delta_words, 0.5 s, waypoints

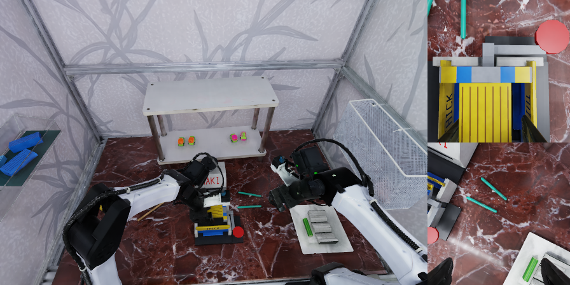R 228 644 385, -21 89 40, 88 0 48, 88. L -14 757 374, 47 88 0, 7 -4 -100, 55. Camera 828, 0 72 70, 100 0 0

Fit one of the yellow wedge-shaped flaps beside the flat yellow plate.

R right 0 tipaway 0 open 1 L left 25 up 46 away 9 tipaway 1 ccw 2 tipleft 2 open 1
